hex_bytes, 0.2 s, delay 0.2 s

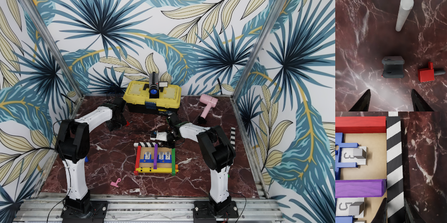R -22 868 439, -55 84 2, 1 -2 100, 22. L -297 847 547, -18 95 25, 85 2 53, 57. Camera 898, 1 79 62, 100 -2 0

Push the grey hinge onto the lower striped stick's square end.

800800800800800800E5680580680280580A7FB5D3
